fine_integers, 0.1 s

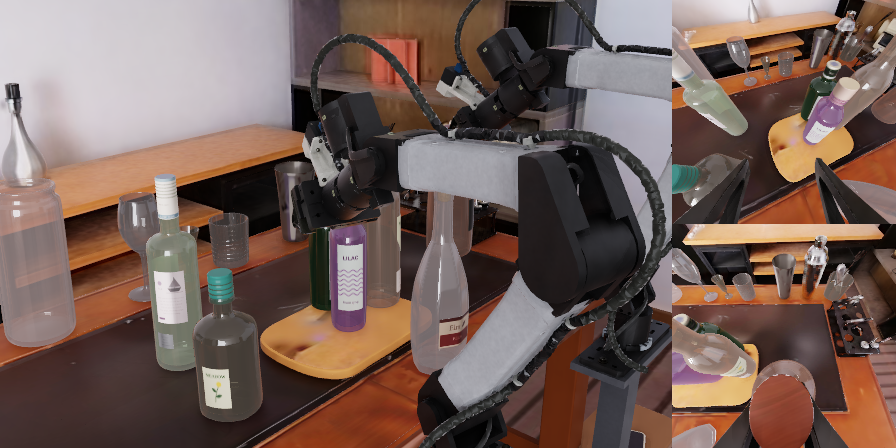R 353 -242 284, 76 -1 -65, -1 -100 0, 31. L 321 137 255, 78 -30 -55, -36 -93 1, 65. Camera -349 820 594, 64 -69 -34, -73 -68 -1
35274,-24160,28418,28491,-126,13045,3127,32134,13734,25495,25725,-4659,13896,6514

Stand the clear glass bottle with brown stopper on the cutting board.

33112,-21549,28835,28902,1024,13265,0,31117,16302,23329,26872,-3521,13134,6570
